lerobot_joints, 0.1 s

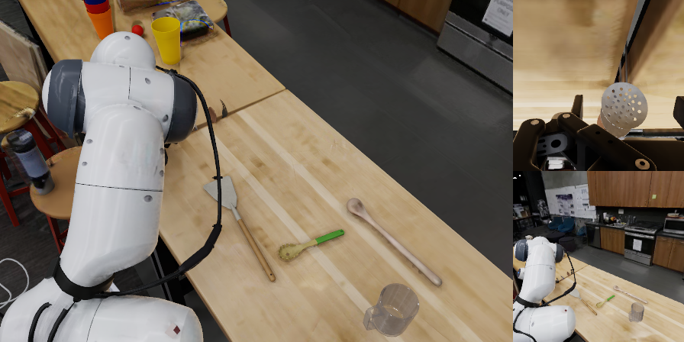R joints 39 50 25 -96 -92 120 132, 470 542 25, 74 -12 -66, 19 98 3, 88. Camera -12 -292 919, 46 47 -75, 71 -71 0
{"j1.pos": 38.7, "j2.pos": 50.4, "j3.pos": 25.3, "j4.pos": -95.8, "j5.pos": -92.3, "j6.pos": 119.6, "j7.pos": 132.4, "grip.pos": 99}

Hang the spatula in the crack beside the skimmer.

{"j1.pos": 40.2, "j2.pos": 46.9, "j3.pos": 26.9, "j4.pos": -99.2, "j5.pos": -89.3, "j6.pos": 117.4, "j7.pos": 132.9, "grip.pos": 99}
